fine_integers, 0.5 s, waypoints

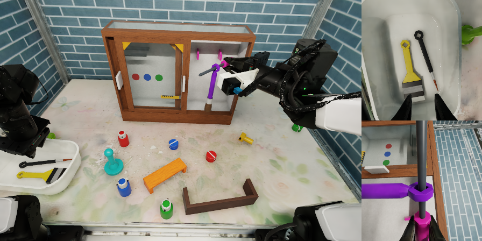R 354 -141 301, 70 71 -1, 3 -2 100, 18. L 197 378 108, 14 25 -96, 98 -14 11, 33. Camera -118 -12 522, 74 -2 -68, 1 -100 3
35358,-14148,30072,7618,17697,17837,1768,19728,37775,10823,-22679,-19887,-4187,3271

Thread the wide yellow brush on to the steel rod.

35360,-14149,30078,7618,17697,17837,376,18347,40574,9062,-21552,-20326,-1999,3278
